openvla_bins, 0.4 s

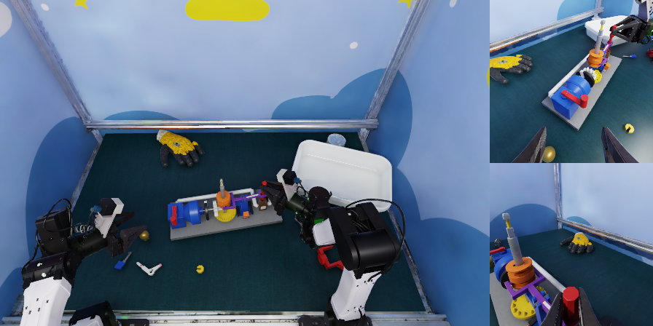R 64 73 887, -82 -44 37, 58 -62 53, 13. L -297 161 756, 64 -26 72, 71 54 -44, 55. Camera 883, 0 -64 -77

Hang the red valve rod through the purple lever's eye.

127 128 127 131 126 127 0 128 128 128 128 128 128 146
